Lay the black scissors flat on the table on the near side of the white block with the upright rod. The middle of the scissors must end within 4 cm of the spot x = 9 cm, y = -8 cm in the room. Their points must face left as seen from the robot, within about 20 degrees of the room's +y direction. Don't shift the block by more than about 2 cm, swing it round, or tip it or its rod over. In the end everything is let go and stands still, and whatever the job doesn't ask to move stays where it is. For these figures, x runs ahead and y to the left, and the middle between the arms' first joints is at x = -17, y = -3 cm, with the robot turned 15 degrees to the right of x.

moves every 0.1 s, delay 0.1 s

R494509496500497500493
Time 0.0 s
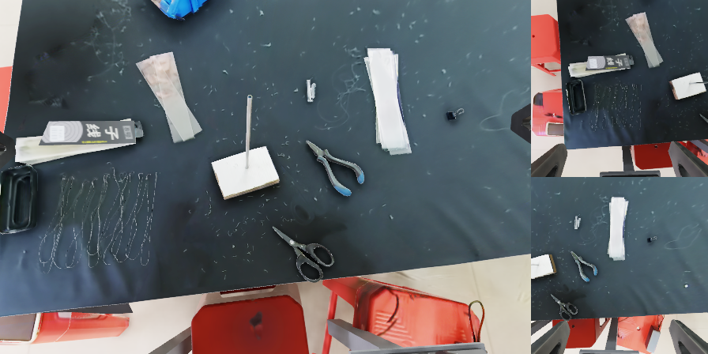C572 R569562285495588547600502506092 L435564277500589545600498505092

R488519493500493500493
R481528488500490500500
R475526488502486499500
R475519491505486500500
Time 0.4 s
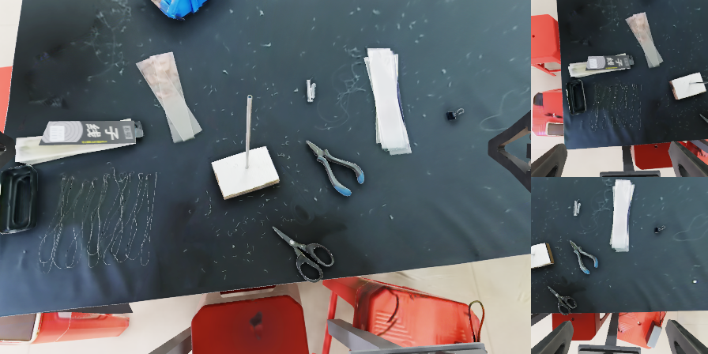C572 R567571281493591542599503510086 L435564277500589545600498505092

R475519493505486500500
R473522493505486501500
R472523492505485501500
R471524491505485501500
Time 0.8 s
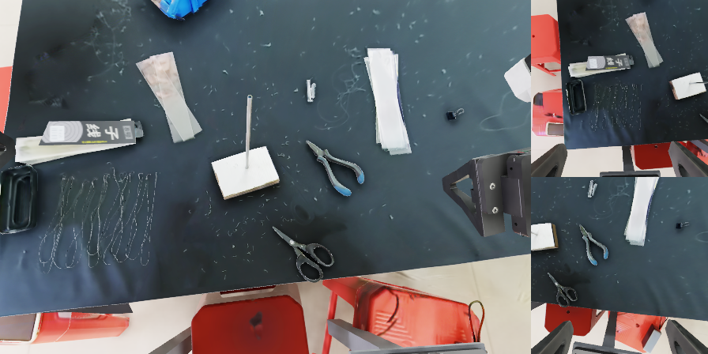C572 R559581276489591540597502523086 L435564277500589545600498505092

R471523492505485501500
R471522492504486502500
R471523492504486502500
R471525491504486502500
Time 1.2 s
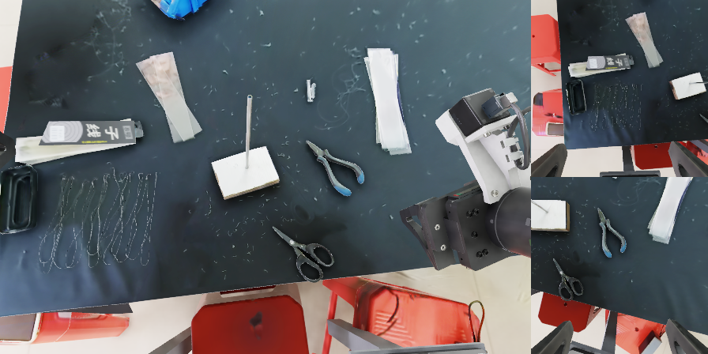C572 R551591271484591537593501537086 L435564277500589545600498505092

R472524491504487502500
R472524491504487502500
R472524492504488502500
R473524493504489502500
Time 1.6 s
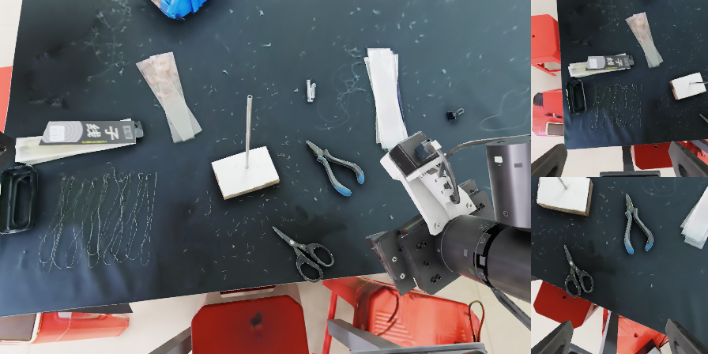C572 R543602266478592533585502552086 L435564277500589545600498505092

R475525493504489502500
R475526494504490501500
R476525494504490501500
R478523496504491502500
